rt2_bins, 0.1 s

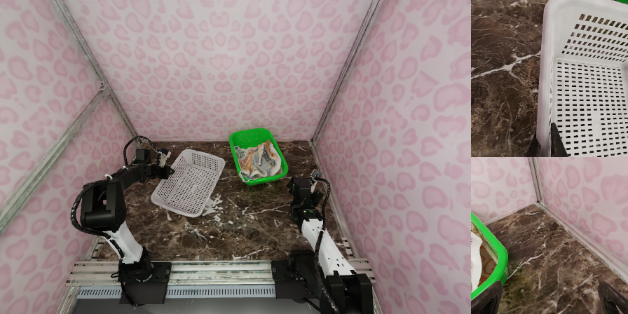R 307 -378 179, 78 -47 -42, -56 -82 -12, 97. L 445 275 90, 52 -39 -76, -33 -91 24, 9. Camera -120 -61 904, 63 0 -78, -1 -100 0

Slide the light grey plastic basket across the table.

0 128 128 128 128 128 128 0 121 126 132 126 128 130 255
